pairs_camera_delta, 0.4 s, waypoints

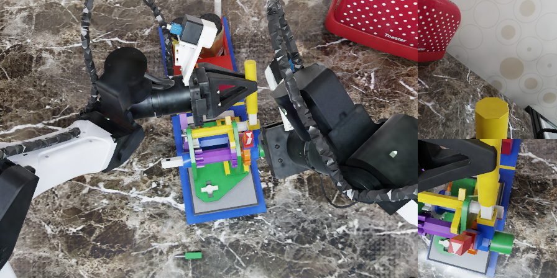R 98 -3 682, -29 -11 95, 93 -28 25, 39. L 57 -82 726, 99 -15 6, 13 53 -84, 15. Camera 853, -1 -36 -93

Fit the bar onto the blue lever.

R: position x=+0 y=+0 z=+0 rotation rx=+0.0 ry=+0.0 rz=-0.1 grip=+1 | L: position x=+3 y=+16 z=+10 rotation rx=+0.5 ry=+0.0 rz=+0.4 grip=-3
